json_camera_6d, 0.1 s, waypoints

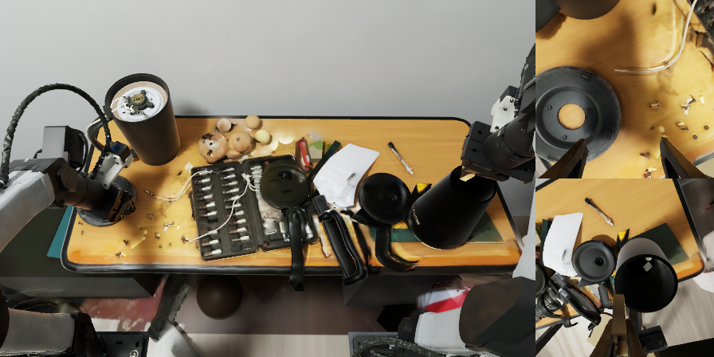R 346 -18 665, 2 26 97, 92 37 -12, 11. L -318 51 841, 20 22 96, 89 36 -26, 66. Camera 826, 0 -49 -87
{"right": {"position": [0.346, -0.018, 0.665], "rotation": [0.391, -0.890, 0.234, 0.920, 0.374, -0.117], "gripper": 0.011}, "left": {"position": [-0.318, 0.051, 0.841], "rotation": [0.405, -0.906, 0.121, 0.893, 0.364, -0.265], "gripper": 0.066}}

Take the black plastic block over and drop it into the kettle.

{"right": {"position": [0.368, -0.013, 0.669], "rotation": [0.375, -0.899, 0.227, 0.922, 0.337, -0.189], "gripper": 0.004}, "left": {"position": [-0.331, 0.046, 0.858], "rotation": [0.373, -0.920, 0.117, 0.915, 0.345, -0.209], "gripper": 0.067}}
